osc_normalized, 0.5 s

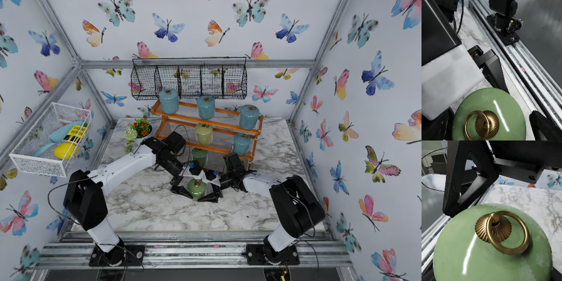R 209 -13 142, -24 94 -23, 97 25 2, 75. L 208 -7 187, -36 -69 -63, -89 45 2, 89. Camera -122 -59 872, 63 -1 -78, -1 -100 0

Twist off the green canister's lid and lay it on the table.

[-0.002, 0.001, 0.002, 0.000, -0.017, 0.006, 0.25, -0.013, -0.006, 0.024, 0.000, 0.000, 0.000, -1.00]
